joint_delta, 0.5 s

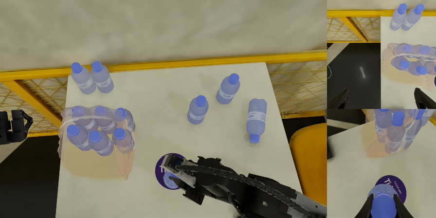R joints 61 62 43 -24 0 0, 156 -26 168, 35 65 -68, 88 -48 0, 30. L joints 13 76 97 -83 7 11, 277 353 309, 48 -1 -88, 0 -100 2, 93. Camera 68 14 821, 39 -3 -92, -7 -100 0

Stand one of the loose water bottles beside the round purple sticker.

R504507477509504501470
